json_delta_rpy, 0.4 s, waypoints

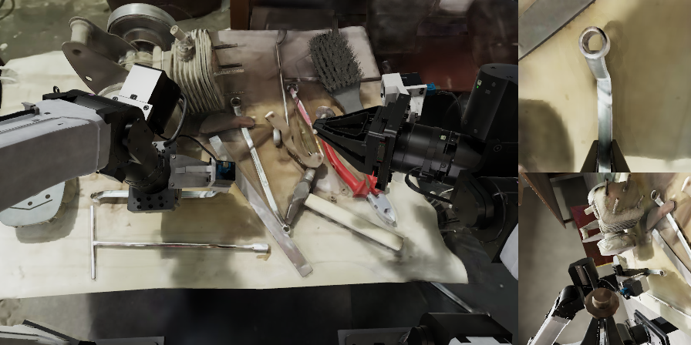R 263 -94 191, 45 86 -25, -22 -16 -96, 6. L 256 125 18, 11 -11 -99, -99 1 -11, 12. Camera 22 2 569, 43 -3 -90, -4 -100 2

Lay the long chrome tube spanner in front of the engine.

{"right": {"position": {"x": -20.0, "y": 30.5, "z": 55.8}, "rotation": {"roll": 11.1, "pitch": -6.8, "yaw": 8.8}, "grip": 0.00}, "left": {"position": {"x": 8.0, "y": -8.4, "z": 0.3}, "rotation": {"roll": -1.7, "pitch": -2.6, "yaw": -1.8}, "grip": 0.00}}
